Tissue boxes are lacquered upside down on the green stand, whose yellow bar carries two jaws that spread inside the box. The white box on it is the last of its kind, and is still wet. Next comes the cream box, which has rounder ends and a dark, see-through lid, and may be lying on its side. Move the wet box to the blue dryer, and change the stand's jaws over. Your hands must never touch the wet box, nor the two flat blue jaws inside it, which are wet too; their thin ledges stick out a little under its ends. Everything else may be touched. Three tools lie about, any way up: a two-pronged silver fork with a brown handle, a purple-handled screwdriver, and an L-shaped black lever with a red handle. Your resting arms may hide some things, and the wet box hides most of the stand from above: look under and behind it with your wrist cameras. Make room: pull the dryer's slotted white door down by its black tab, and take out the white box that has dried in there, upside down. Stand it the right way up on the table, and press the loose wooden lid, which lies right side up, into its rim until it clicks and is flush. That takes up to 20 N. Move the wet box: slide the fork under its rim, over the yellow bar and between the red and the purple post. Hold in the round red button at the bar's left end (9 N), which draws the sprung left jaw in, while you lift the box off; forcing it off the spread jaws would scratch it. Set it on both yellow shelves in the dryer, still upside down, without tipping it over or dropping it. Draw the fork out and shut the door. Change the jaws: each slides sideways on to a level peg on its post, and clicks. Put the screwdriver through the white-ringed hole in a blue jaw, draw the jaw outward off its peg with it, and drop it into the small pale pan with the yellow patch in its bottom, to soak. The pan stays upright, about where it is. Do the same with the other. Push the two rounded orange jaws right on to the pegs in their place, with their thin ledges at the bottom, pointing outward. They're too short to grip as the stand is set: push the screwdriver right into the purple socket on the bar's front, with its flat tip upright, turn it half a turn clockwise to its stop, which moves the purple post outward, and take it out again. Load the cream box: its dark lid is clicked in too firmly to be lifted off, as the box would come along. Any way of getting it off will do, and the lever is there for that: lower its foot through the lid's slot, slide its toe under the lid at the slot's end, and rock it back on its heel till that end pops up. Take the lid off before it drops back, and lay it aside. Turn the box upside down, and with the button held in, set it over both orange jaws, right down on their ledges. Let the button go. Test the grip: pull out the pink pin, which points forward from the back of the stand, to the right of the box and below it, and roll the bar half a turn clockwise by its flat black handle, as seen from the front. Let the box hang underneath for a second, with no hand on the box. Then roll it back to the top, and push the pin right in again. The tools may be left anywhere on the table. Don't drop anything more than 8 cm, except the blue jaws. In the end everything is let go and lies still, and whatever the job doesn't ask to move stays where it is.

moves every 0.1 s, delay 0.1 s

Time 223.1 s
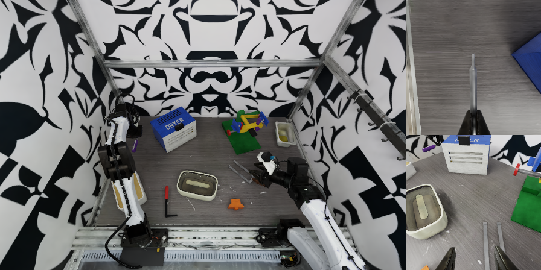C552 R555673341431541559566502576045 L408699405497594533600503501006

R446414529523504528500 L560411509536480493495
R450419527522504527500 L561415505537480488495
R454420524522504527500 L561418501538480484495
R460425521521504525500 L562419496538481478495
R464427517521503525500 L563417492539482474495
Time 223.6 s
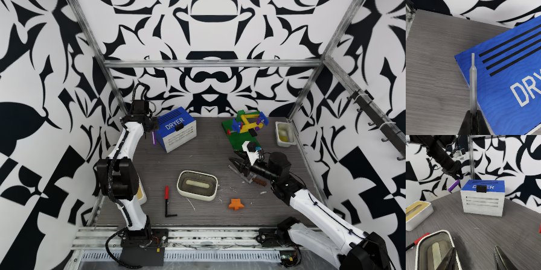C552 R531657348421514559560505580044 L436675403497579561598490519006

R469435514518503523500 L562416487539484469495
R472443512516502521500 L562416482539485464495
R477452510513502517500 L559420476537488460495
R480458509511501515500 L557422473535490457495
R489467505508502511500 L550429471531492456495
